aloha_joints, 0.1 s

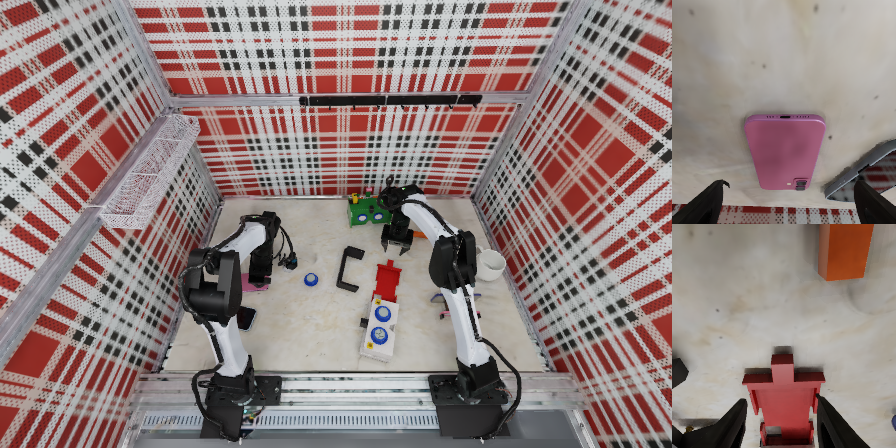R joints 19 140 131 -88 -4 35, 419 -151 70, -15 2 -99, -29 -96 2, 46. L joints -6 109 78 -62 -15 77, 336 311 62, -3 26 -96, -100 -10 1, 92. Camera -122 51 885, 63 0 -77, 0 -100 0
[-0.113, 1.898, 1.357, -1.086, -0.262, 1.349, 0.95, 0.323, 2.444, 2.290, -1.534, -0.067, 0.615, 0.48]

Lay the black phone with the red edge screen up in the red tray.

[-0.110, 1.901, 1.353, -1.071, -0.262, 1.352, 0.95, 0.323, 2.444, 2.290, -1.534, -0.067, 0.615, 0.48]
